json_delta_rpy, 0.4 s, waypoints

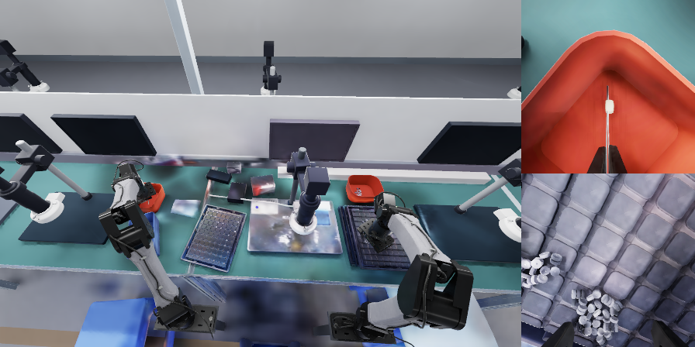R 275 -379 75, 4 -13 -99, -87 -49 3, 61. L 457 603 48, 31 23 -92, 60 -80 0, 4. Camera -44 27 890, 62 4 -78, 5 -100 -1

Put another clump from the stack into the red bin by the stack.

{"right": {"position": {"x": 10.2, "y": -1.5, "z": -5.6}, "rotation": {"roll": -0.1, "pitch": -1.1, "yaw": -0.2}}, "left": {"position": {"x": 13.4, "y": 6.8, "z": -3.1}, "rotation": {"roll": 0.9, "pitch": -1.5, "yaw": -0.2}, "grip": 0.00}}
